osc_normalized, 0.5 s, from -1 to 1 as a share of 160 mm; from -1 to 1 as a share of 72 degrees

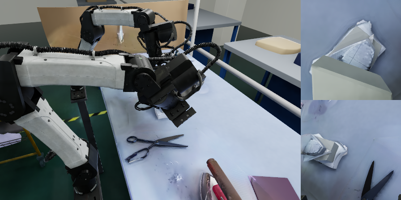R 319 -252 215, 56 49 -66, 28 -87 -41, 94. L 371 -5 176, 20 -21 -96, -80 -59 -3, 57. Camera 81 -664 570, 28 76 -59, 94 -34 0

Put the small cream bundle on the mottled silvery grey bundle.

[0.000, 0.000, 0.000, 0.000, 0.000, 0.000, -1.00, 0.018, 0.010, -0.062, -0.001, -0.003, 0.002, -0.08]
